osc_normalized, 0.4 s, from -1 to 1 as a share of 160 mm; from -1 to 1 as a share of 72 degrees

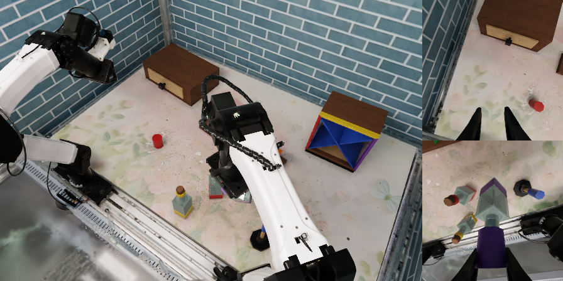R 130 -144 233, 8 7 -99, -33 -94 -9, 33. L 250 372 226, 55 15 -82, 25 -97 -1, 30. Camera -164 -296 817, 51 35 -78, 57 -82 0

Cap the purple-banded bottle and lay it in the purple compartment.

[0.232, -0.229, 0.060, -0.099, -0.400, 0.156, 0.69, 0.000, 0.000, 0.000, 0.000, 0.000, 0.000, 0.36]
